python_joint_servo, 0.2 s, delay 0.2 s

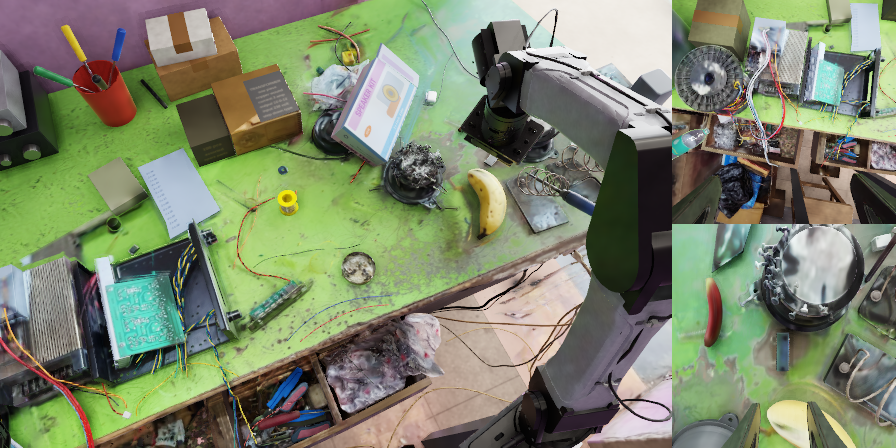R joints -26 110 82 -47 15 45, 352 -453 70, 10 -35 -93, -96 -28 0, 35. L joints 12 76 99 -83 6 12, 277 271 314, 51 0 -86, -2 -100 -1, 92. Camera 120 22 701, 37 -25 -89, -56 -83 0
right.servo_j([-0.457, 1.924, 1.426, -0.821, 0.269, 0.793])
right.gripper.move(0.035)
left.servo_j([0.209, 1.326, 1.735, -1.449, 0.108, 0.207])
left.gripper.move(0.092)

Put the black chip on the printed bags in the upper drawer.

right.servo_j([-0.486, 1.991, 1.496, -0.789, 0.269, 0.784])
